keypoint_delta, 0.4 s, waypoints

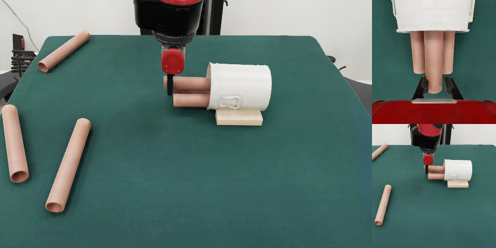R -16 343 492, -2 100 9, 0 9 -100, 26. Camera 404, 2 68 73, 100 -3 0

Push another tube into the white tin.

R507502500502501488502499512
